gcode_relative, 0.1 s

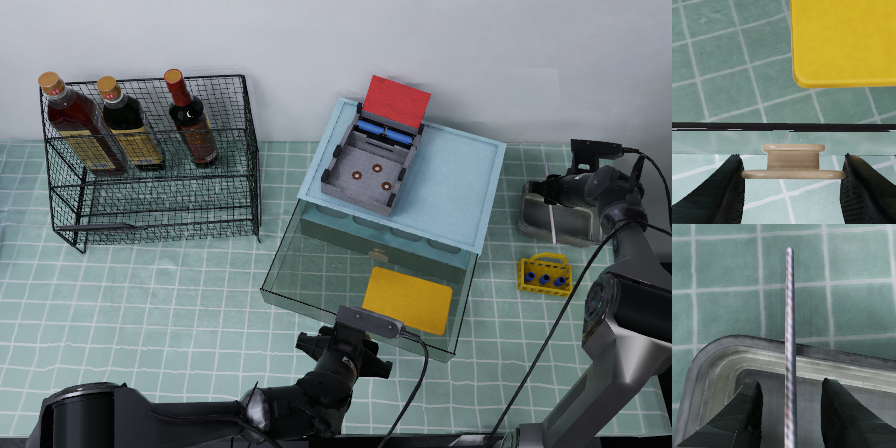R 478 -434 83, 47 -3 -88, -8 -100 -1, 25. L 181 -34 124, 54 -18 -82, -32 -95 0, 39. Camera -1 1 937, 43 -1 -90, 0 -100 1

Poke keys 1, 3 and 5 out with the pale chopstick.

T1 G91 G1 X1.4 Y-0.2 Z-2.6 A0.0 B0.0 C0.0 S25.7
T2 G91 G1 X0.0 Y0.0 Z0.0 A0.0 B0.0 C0.0 S33.5
